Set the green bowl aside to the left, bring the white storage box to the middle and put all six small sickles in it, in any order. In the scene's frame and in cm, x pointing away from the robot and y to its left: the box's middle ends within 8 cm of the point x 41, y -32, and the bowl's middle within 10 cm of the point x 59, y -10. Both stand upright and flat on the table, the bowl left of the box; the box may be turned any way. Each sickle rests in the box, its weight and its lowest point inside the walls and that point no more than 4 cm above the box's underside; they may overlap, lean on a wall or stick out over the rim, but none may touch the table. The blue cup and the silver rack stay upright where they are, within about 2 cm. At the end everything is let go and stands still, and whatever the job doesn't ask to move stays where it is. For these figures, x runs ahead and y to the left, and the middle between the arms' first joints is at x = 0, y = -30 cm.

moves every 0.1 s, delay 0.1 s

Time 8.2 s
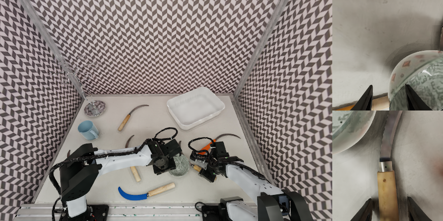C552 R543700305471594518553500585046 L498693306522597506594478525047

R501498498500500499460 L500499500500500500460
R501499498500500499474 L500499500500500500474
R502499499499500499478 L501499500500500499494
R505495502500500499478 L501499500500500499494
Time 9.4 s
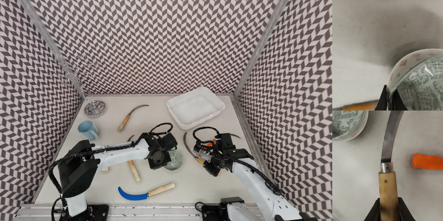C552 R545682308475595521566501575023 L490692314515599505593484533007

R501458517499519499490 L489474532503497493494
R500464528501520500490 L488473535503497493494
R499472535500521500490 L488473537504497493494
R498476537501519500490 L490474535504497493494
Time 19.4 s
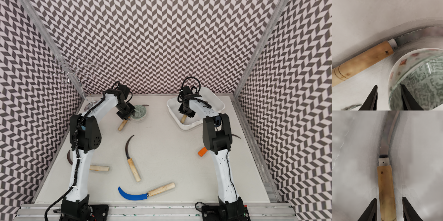C552 R532693396507593536587513452033 L440691387516597516569477569033

R514472481497508506500 L480452489500504502500
R519479479494511507500 L479461488501510503500
R521480477493512508500 L481470487503517505500
R522476475493513509500 L483476488504523506500
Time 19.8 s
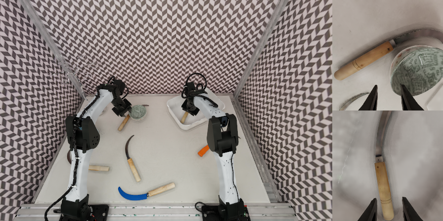C552 R536685392503594534581517443033 L435682386515598514574479563033

R523471475493514510500 L484479491505526507500
R522470475493514510500 L483484492505527507500
R522471474493514510500 L482488493505528508500
R521472475493514509500 L483491493505528508500
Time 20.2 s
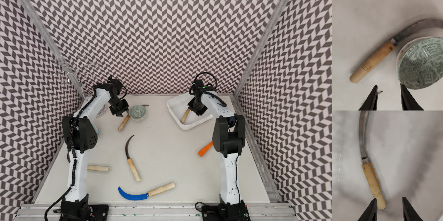C552 R544680387499596527570520431033 L432682384515598513589481542033

R521470476494514509500 L484492496507528508500
R522470476494514509500 L487493498508528508500
R521471475494513509500 L489493500508528508500
R515476480495509507500 L491488502508521506500
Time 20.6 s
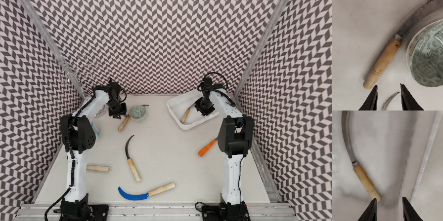C552 R551675382495598522557521420033 L429686382512599510598486516033

R511486482495509506500 L492488503508519506500
R508493484496508505500 L492489502507518506500
R507498484496508505500 L492490501507517506500
R506497485496506504500 L493487501506512504500
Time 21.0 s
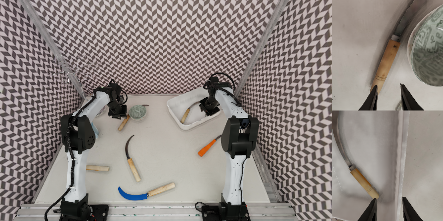C552 R554674380492598518550520416033 L429688383511599511599489500033

R504494489498504503500 L494488501506514505500
R502491492 L494488502506516505500
R500491492 L494490501506516505500
R500491492 L495492500505517505500
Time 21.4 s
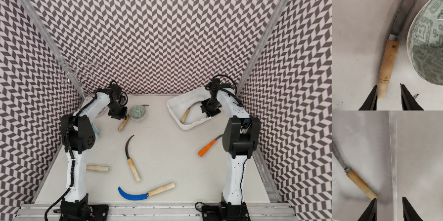C552 R555675378490598517546519413033 L428690383509599511598493484033

R501491492 L495493501505518505500
R501491493 L496492502506518506500
R501494494 L496491501505514505500
R501498496 L497490500504509503500
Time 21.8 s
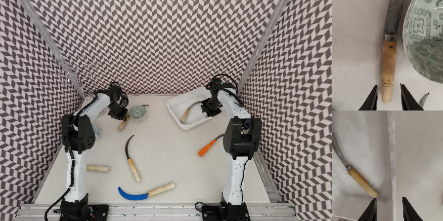C552 R555673377490598518546520413033 L427692383508599511595496468033

R501502497 L497486501504504502500
R500503499 L498486500504502501500
R500503500 L498486499503501501500
L498486499503501501500
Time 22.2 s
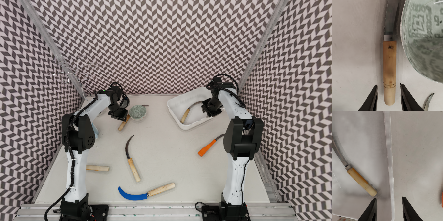C552 R555673376490598517545520413033 L427692383507599511594497465033

L498485501503501501500
L499488501503500501500
L499494500
hold
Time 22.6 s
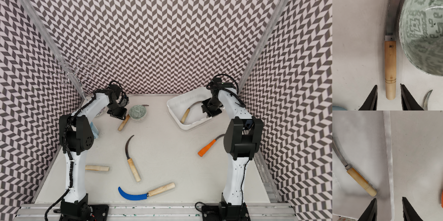C552 R555673376490598517545520413033 L426688383506599515593499464033

L499504498
L500504499
L500503499
hold
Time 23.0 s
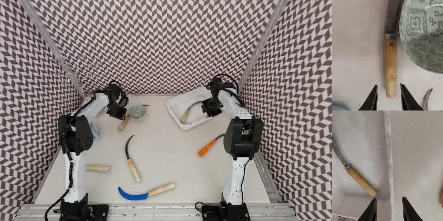C552 R555673376490598517545520413033 L426688383506599514593499464034

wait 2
R499514503500500500517
R498524505500500500517
R498524505500500500509
R497524507
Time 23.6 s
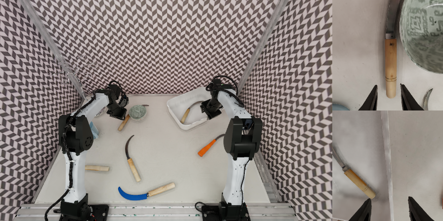C552 R555677376490598516545519413049 L426688383506599514593499464033

R497524509
R497526508
R497525506
R498521506
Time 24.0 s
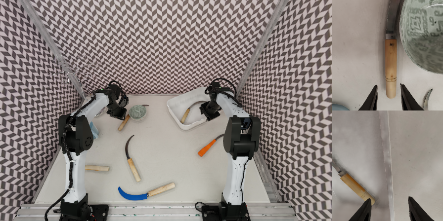C552 R555682378490598517545520413049 L426688383506599515593499464033

R497518505
R497517505
R497518503
R497519503
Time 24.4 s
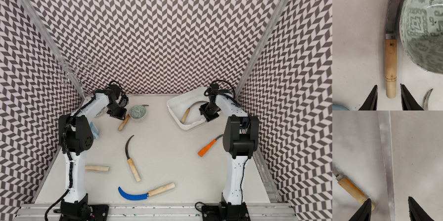C552 R555685379490598518545521413049 L426688383506599515593499464034

R497517502
R497514502
R497511501
R497510501
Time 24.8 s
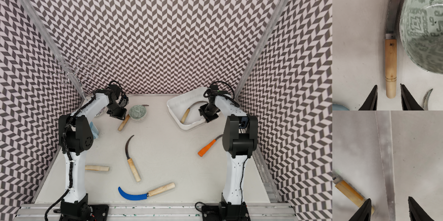C552 R555687379490598518545521413049 L426688383506599515594499465034

R496510500
R496510500
R497508499
R497505499
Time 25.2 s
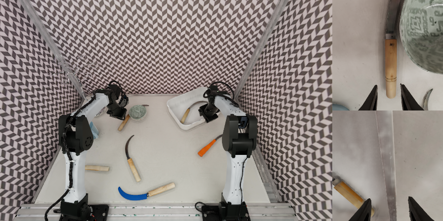C552 R555689379490598517545520413049 L426688383506599514594499465034

R499502499
R500500500
hold
hold
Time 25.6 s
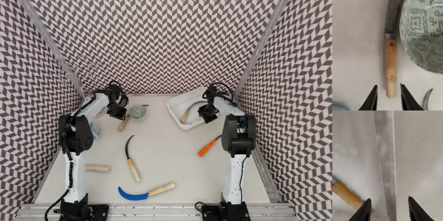C552 R554689379489598517545520413049 L426688383506599514594499465034

hold
R500499500500500499460 L501504501500500500513
R500499500500500499460 L502508501500500500513
R501499500500500499469 L502514502500500500507
R501499501500500500490 L503519503
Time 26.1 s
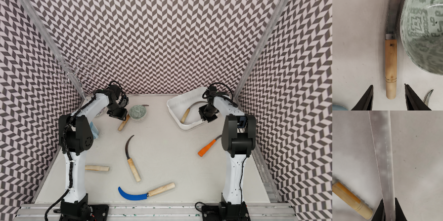C552 R555689379490598516545519413006 L426690383506599515594499465046

R500499502501500500494 L504522504
R500499502501500500494 L505525504500499500500
R500487502501499500494 L505528504
R500475501 L506529504
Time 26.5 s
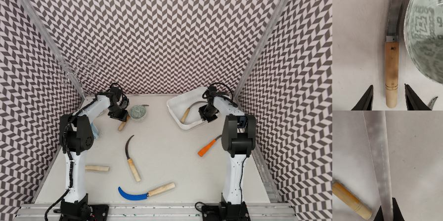C552 R555689379490598516545519413006 L426694383506599515594499466046

R493464495501496500494 L505521504
R486454488501492500494 L504514502
R484453489503491501494 L503508501
R476452482504489501494 L503507501
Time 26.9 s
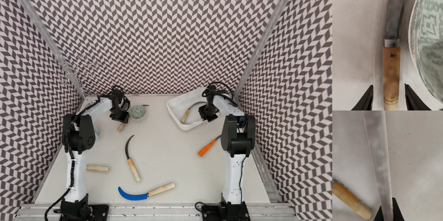C552 R554687377492599512546514413006 L427698384506599515594499466046

R470450476506487502494 L503506500
R470451476507488503494 L503506500
R467454477508488504494 L502506499
R466458480510489505494 L501505499
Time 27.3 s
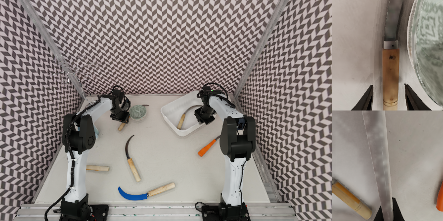C552 R547683367493600505556508417006 L428699384506599515594499466046

R469461485511490505494 L500503500
R467462484512490506494
R465464485513489507494
R468465488513490507494
